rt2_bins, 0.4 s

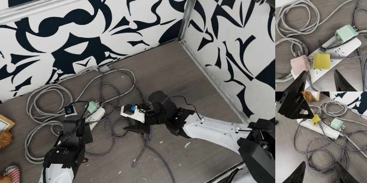R 392 -68 100, 43 73 -52, 86 -52 -2, 60. L 449 123 96, 62 2 -78, -12 -99 -12, 56. Camera 164 -9 776, 43 -20 -88, -45 -89 -1

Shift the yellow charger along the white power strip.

0 128 128 128 128 128 128 95 133 126 115 125 129 125 104
